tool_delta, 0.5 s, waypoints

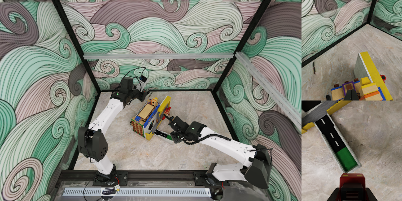R 154 738 331, -12 92 37, 90 -5 43, 31. L -23 577 564, 70 44 57, 66 -9 -75, 0. Camera 876, -1 76 65, 100 1 0

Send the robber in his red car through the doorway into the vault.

R541473514515487458469 L500500500501499500500
